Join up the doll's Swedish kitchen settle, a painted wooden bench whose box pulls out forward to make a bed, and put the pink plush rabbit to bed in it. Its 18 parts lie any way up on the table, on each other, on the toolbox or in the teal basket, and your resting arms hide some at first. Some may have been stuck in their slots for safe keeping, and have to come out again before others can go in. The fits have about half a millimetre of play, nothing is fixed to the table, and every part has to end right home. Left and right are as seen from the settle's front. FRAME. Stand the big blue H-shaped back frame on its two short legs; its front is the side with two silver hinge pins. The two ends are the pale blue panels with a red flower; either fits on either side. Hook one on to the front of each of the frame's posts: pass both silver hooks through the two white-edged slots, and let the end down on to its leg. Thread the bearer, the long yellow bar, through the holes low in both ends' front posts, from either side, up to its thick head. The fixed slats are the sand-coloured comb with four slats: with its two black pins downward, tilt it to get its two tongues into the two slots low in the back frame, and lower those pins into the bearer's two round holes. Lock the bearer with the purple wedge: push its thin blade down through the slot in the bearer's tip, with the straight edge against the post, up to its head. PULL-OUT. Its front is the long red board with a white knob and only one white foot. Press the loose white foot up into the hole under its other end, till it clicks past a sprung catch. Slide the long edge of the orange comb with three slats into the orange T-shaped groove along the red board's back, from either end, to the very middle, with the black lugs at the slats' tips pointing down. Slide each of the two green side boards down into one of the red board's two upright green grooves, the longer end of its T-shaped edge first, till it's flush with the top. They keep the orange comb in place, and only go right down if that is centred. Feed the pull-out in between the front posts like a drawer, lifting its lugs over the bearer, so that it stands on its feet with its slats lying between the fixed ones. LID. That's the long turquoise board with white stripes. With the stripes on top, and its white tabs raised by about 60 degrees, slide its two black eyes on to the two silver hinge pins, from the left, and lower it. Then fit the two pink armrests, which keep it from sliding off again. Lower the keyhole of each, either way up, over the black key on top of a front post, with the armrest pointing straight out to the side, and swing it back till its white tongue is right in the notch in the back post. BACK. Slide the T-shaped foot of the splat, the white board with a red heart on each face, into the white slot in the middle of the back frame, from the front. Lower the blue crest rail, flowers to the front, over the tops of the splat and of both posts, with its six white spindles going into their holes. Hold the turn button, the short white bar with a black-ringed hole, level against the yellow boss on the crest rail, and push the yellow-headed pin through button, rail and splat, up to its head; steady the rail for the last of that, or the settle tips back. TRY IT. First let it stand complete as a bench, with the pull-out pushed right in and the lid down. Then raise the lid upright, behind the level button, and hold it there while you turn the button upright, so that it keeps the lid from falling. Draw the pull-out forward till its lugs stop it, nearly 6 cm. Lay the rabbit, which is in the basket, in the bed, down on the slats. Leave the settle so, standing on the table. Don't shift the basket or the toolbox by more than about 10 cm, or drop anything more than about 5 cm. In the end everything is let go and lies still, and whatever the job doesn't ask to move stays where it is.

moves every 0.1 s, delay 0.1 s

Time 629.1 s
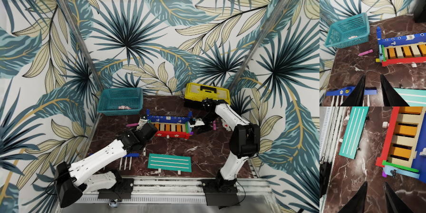C550 R567690358461590482480511597038 L474672351492568573598519493034

R503502478498490489500 L478483493489508497500
R503502479499490489500 L481487492490510495500
R503502479500489489500 L478492491489511494500
R501503475500486488500 L467489492489509492500
R502502482500489491500 L481487493493510492500
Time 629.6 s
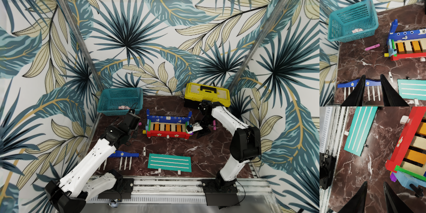C550 R564691350475594479469513594038 L458668351494578562599514492034

R503503483500489491500 L486493493495513490500
R504504482501488490500 L485501493495514489500
R501504478501486489500 L474504495496512487500
R501502484502489491500 L487502495498513490500
R501502484503487490500 L506501496500515492500
